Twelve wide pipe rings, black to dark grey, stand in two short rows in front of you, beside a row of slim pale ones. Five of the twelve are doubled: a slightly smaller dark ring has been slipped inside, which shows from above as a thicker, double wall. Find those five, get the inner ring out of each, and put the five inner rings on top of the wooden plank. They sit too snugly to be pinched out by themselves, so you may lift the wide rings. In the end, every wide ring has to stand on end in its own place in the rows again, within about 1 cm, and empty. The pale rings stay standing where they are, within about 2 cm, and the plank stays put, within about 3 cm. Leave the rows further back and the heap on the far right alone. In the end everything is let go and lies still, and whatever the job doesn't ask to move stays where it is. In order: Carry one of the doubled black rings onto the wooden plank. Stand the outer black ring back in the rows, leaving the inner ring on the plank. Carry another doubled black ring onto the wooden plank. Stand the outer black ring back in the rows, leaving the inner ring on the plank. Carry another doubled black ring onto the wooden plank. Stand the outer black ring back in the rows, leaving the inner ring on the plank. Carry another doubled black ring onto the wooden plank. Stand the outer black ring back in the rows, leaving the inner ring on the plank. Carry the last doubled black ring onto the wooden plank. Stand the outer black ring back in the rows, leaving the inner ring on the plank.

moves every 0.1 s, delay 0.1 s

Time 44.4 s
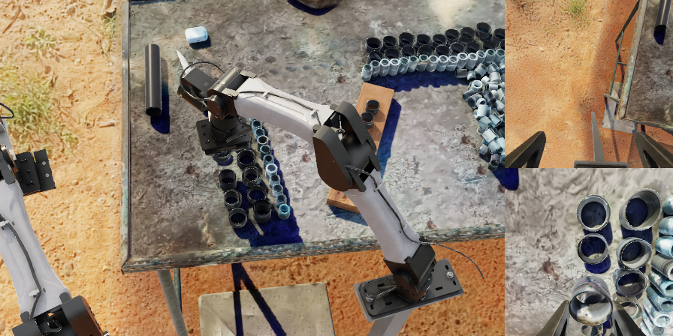C559 R482801437493599514597504523042 L399744386485588545595500530092

R500500498
hold
R500498500
R500498500
R499497501
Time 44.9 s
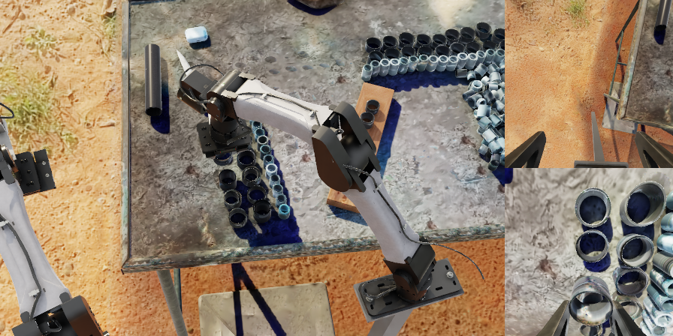C559 R483803436494599513597503524042 L399744386485588545595500530092

R498495502
R498494502
R498494502
R499495501
R499495501
R499495501
